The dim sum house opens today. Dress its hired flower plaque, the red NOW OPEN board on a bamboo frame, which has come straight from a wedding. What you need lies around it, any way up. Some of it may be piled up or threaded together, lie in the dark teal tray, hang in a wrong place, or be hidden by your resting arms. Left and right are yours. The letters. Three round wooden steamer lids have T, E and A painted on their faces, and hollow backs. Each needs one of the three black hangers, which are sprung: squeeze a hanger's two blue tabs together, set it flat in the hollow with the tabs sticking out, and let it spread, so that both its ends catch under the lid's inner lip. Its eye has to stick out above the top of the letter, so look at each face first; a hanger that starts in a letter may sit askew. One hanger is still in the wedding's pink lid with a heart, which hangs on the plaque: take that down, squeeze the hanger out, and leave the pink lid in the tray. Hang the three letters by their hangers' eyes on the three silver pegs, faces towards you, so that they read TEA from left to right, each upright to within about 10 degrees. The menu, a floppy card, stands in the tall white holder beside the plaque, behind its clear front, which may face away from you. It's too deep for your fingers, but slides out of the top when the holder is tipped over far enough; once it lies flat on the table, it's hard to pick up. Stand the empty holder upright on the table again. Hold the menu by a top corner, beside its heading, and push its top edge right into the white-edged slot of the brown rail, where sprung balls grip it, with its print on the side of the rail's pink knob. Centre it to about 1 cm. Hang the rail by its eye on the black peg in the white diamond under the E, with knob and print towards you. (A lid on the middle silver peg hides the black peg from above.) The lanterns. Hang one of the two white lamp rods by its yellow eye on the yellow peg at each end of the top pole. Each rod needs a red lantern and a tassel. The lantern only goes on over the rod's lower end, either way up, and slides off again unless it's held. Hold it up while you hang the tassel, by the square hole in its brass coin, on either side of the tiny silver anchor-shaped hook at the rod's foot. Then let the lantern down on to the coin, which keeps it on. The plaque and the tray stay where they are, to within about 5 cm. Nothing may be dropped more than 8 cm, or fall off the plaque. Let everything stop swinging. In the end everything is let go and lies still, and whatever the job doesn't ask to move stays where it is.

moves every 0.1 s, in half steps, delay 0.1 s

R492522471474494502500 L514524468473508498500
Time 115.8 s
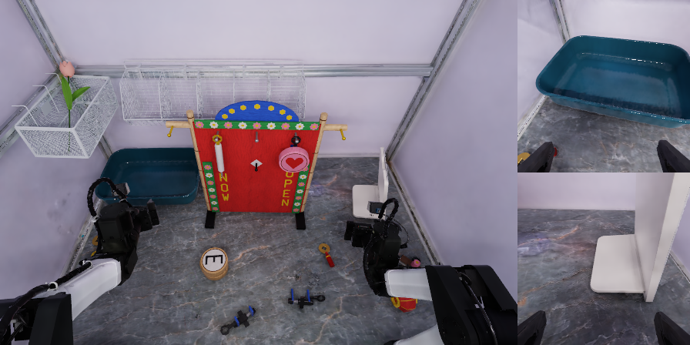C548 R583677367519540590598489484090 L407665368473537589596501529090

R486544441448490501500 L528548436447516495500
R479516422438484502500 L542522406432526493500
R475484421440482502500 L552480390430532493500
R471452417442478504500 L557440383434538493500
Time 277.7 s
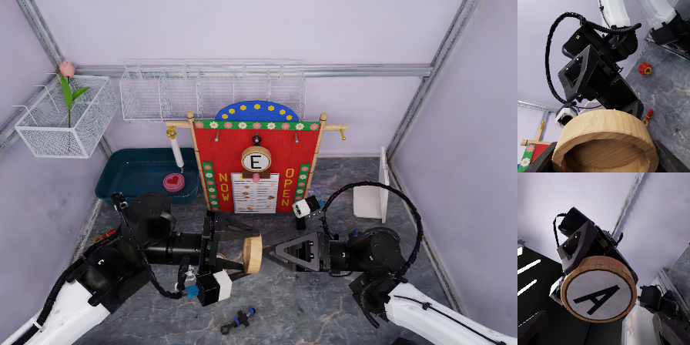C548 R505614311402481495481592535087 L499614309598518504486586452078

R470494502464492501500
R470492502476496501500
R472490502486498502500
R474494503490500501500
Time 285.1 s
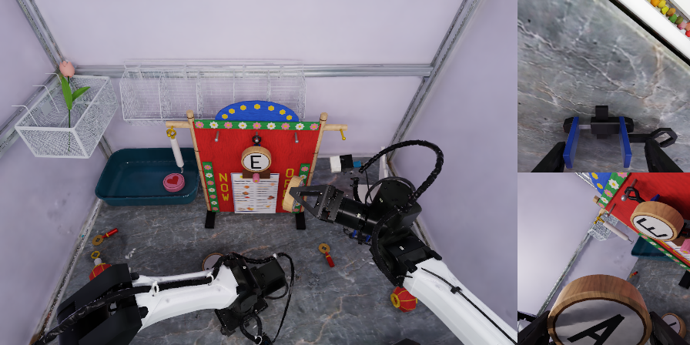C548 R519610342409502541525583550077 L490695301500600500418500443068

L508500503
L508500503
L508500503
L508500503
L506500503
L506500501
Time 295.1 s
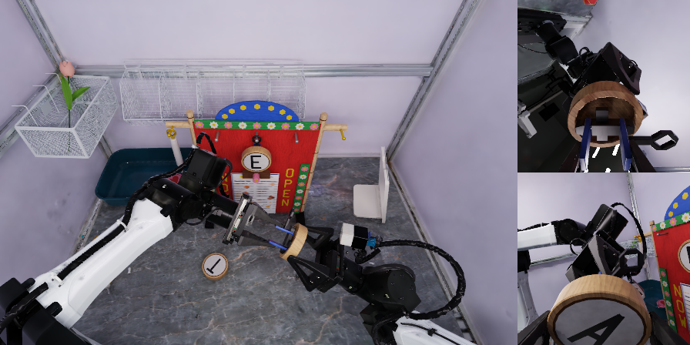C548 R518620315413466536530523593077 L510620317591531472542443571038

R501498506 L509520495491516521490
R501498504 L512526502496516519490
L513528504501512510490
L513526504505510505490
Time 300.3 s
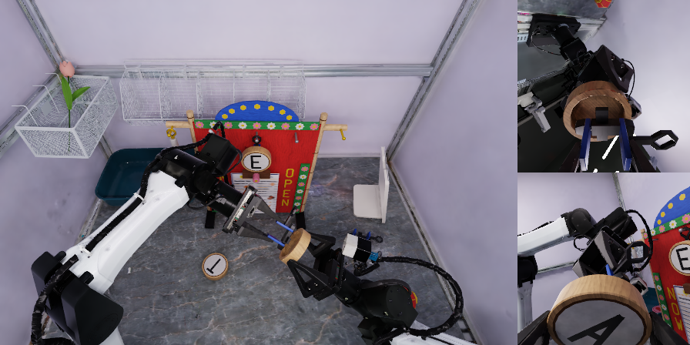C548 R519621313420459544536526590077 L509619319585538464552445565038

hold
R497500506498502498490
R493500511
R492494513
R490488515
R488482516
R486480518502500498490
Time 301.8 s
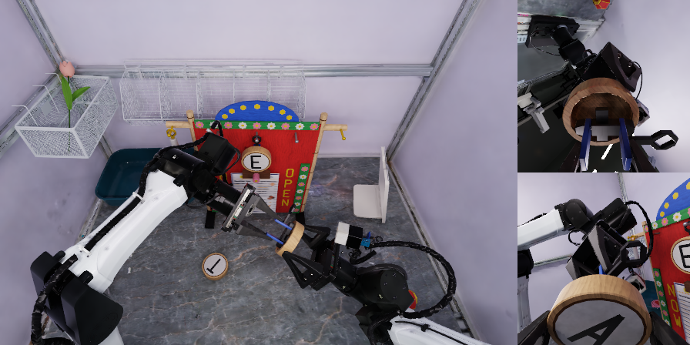C548 R517621318415467541534524591077 L509619320586538466551445566038

R492480497504490497490 L503502496
R491480495502492500490 L503502494
R491480495502494500490 L503502494
R491480495502494500490 L503502494
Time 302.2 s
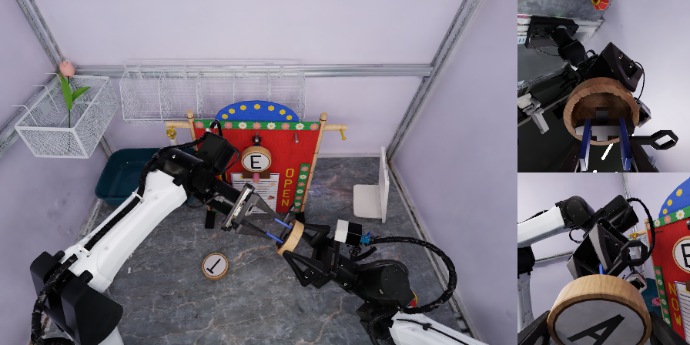C548 R517621318414468540533524591077 L509619321586538466551444566038

R492480497502494500490 L503502494
R492480499504494501490 L501502496
R492480499504494501490 L501502496
R492482499 L501502496
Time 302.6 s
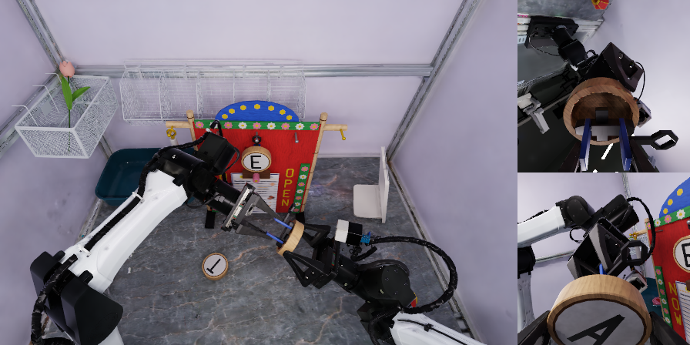C548 R517621318414468539533524591077 L509619321586538466551444566038

R494482499 L503502496
R494484499 L503504496
R494484499 L503504496
R494484499 L503506496
R494484499 L503506496
R494486499 L503506496
R494484499 L503506496
R494484499 L503506496
R494486499 L503506496
R494486499 L503506496
R494486499 L503506496
R502482500503504506490 L503506496
R510480499503508510490 L503506496
R516482496504512514490 L503506496
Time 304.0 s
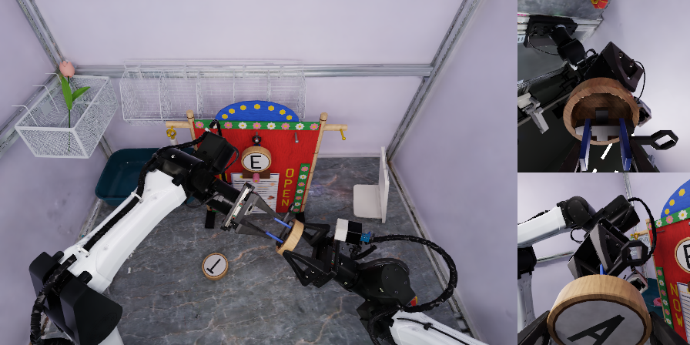C548 R516620318413468539532524592077 L508619321586537466550444566038

R522484495504514516490 L503506496
R522488495504514516490 L502510498
R522488499504516516490 L500508502
R521490503502520518490 L497508506
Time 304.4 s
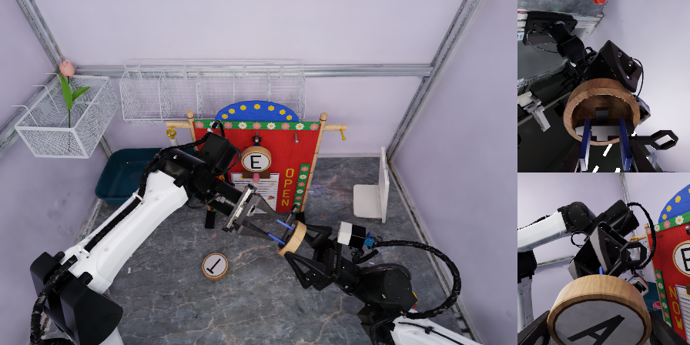C548 R517619317416465540533524591077 L510618319586536464551444565038

R519498504500520516490 L492506513
R517504506500520514490 L490504517
R515504506499516510490 L494504515
R513506504501512506490 L496502513
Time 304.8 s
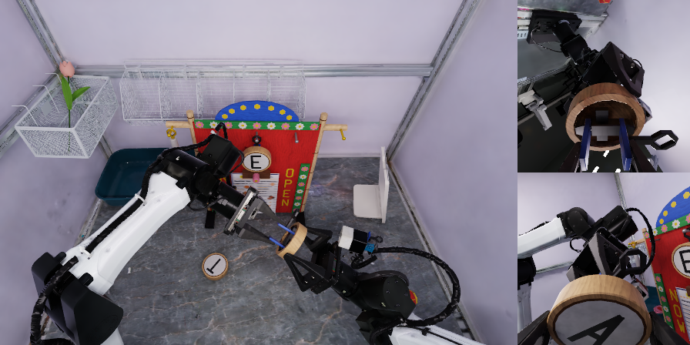C548 R517619316419461543535527590077 L510619318585538463553445565038

R513504504503510504490 L495502511
R512504502503508504490 L497502508
R512506502502508502490 L499502506
R512506502502508502490
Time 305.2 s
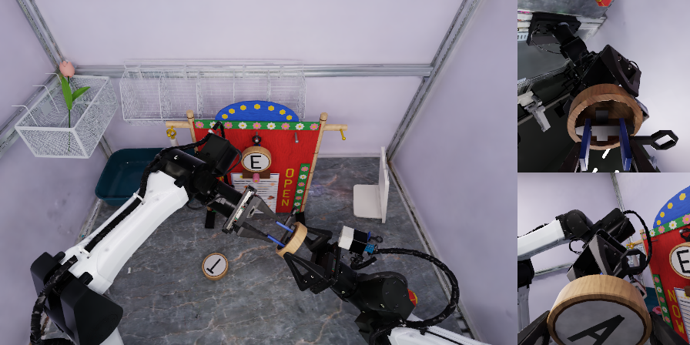C548 R517619316420460545536527589077 L509619319585538464552445566038

R512506502502508502490
R512506502502508502490
R510506503502506502490
R506502503
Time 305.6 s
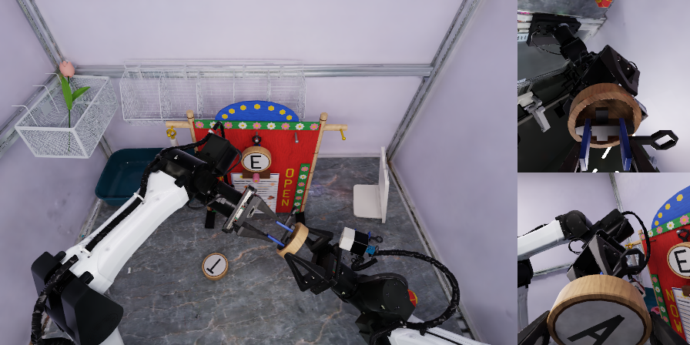C548 R518620316421460546537527589077 L509620319585538464552445566038

R504500501
hold
hold
hold
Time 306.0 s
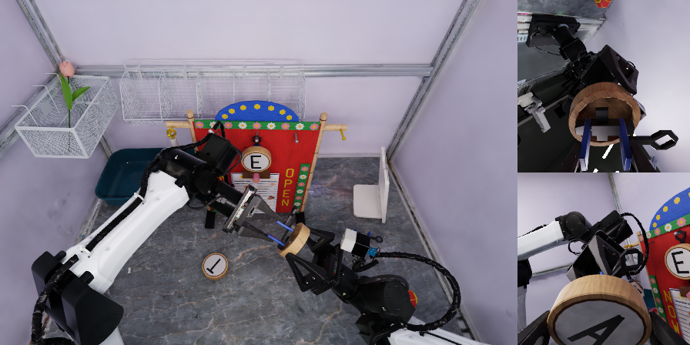C548 R519620316421459546538526589077 L509619319585538464552445565038

hold
R494500503
R490500503499496496490
R486500504499494494490
R482500502499492492490
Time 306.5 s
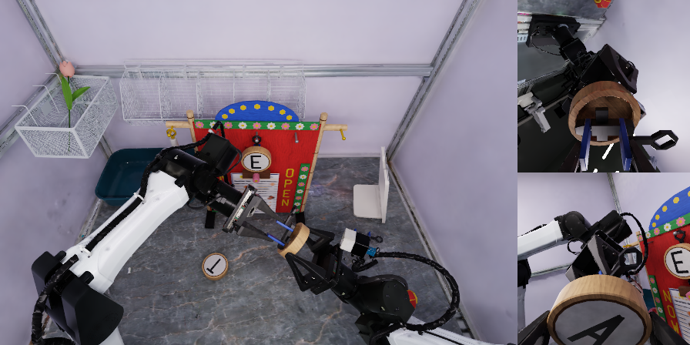C548 R518620316421459546538527588077 L509619319585538464552445565038

R476502499498484488490
R473504498498480484490
R475502497497476480490
R475504495497474480490
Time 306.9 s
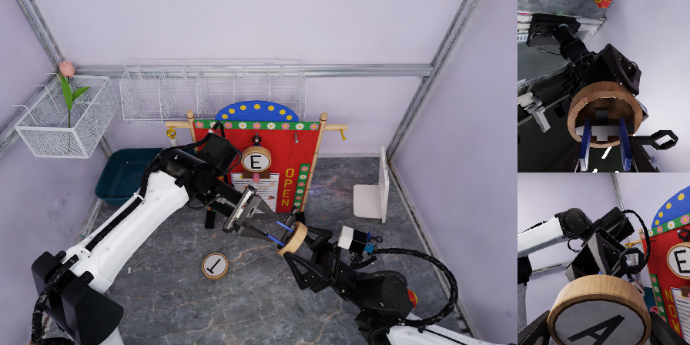C548 R517620317418463544536525590077 L509620319585538464552445566038

R481498494498476484490
R483494494498480486490
R487492496499486492490
R492490497499490496490
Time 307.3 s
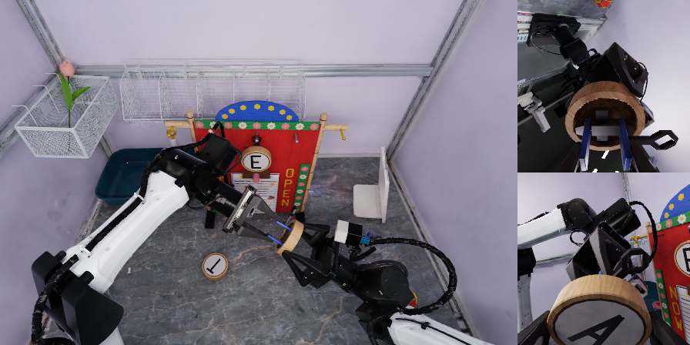C548 R516620318414467539533522592077 L509620319585538464552445566038

R493490495498492498490
R493490495498492498490
R494490497498492498490
R494490497498492498490
R493490495498492498490
R493490495498492498490
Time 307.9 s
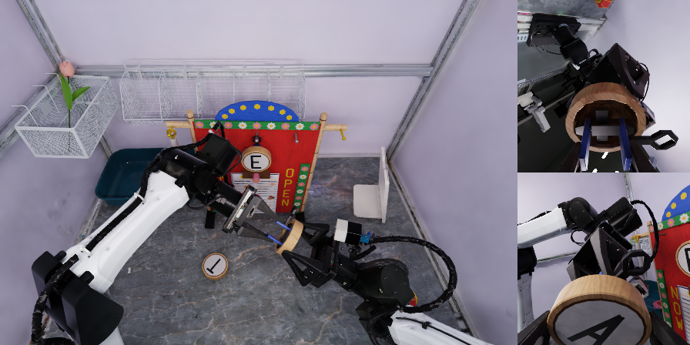C548 R516620318413467538532522592077 L509620319585538464552445566038

R496492497498494498490
R496498497
hold
hold
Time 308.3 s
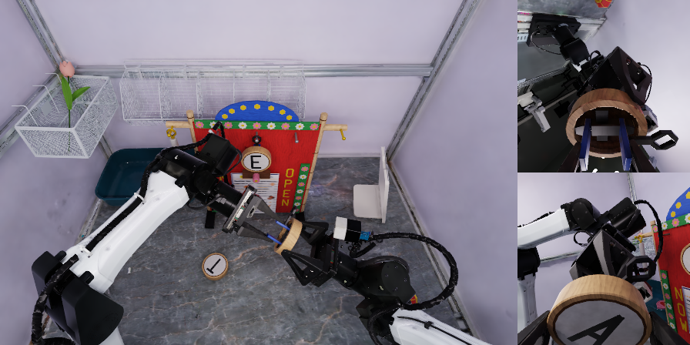C548 R515619317412468536530523593077 L509620319585538464552445566038

hold
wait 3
R496496501
R492494503
R492496503
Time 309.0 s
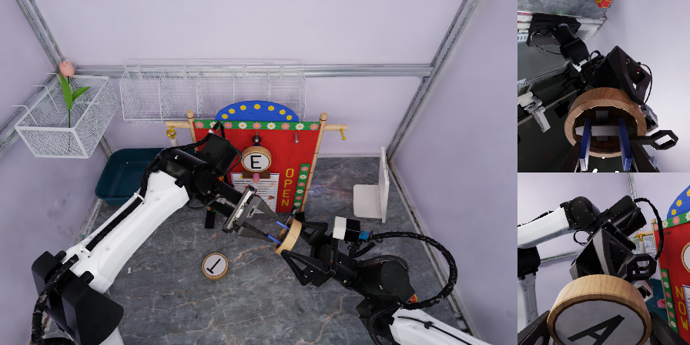C548 R515618318412468536530523593077 L509620319585538464552445566038

R494502503
R495504505
R497506504
R497506504
R497506506
R497506504 L500500500500500500525
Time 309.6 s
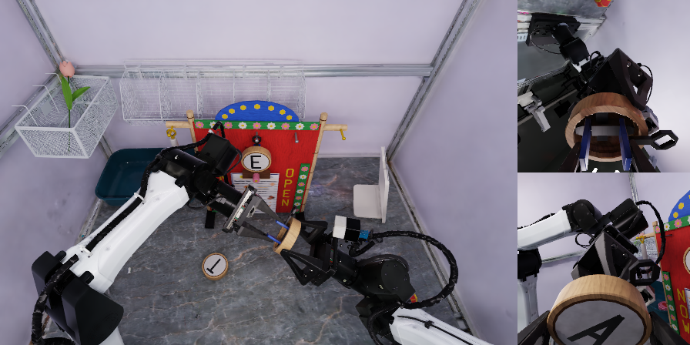C548 R515617317412468536529523593077 L509619319585538464552445566038

R497506504 L500500500500500502525
L500500500500500502517
hold
hold
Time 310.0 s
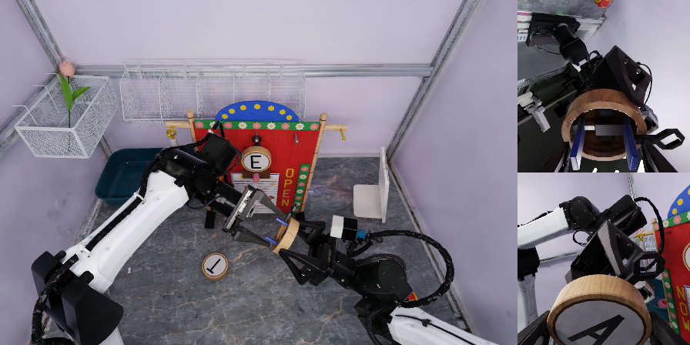C548 R514618318412469537530524592077 L509619319585538464552445566062

hold
hold
hold
hold
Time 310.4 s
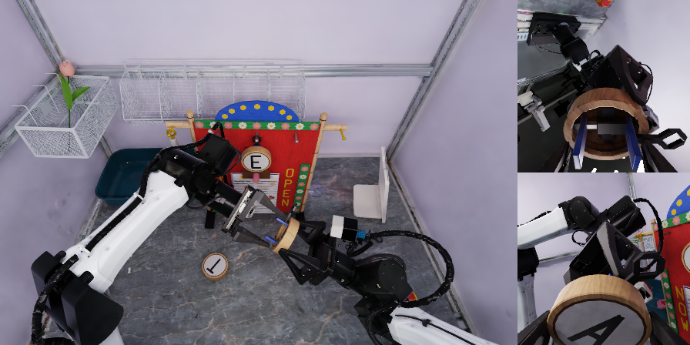C548 R514618318412469537530523592077 L509619319585538464552445566062

hold
L501504504
L501504504
L500504502
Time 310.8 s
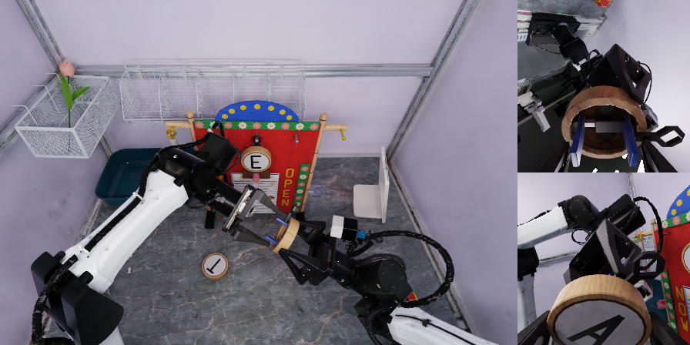C548 R514618318412469537530523592077 L509619319585538464552445566062

hold
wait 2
L476500499493500505500
L451498499487500512500
L433528515494492527500
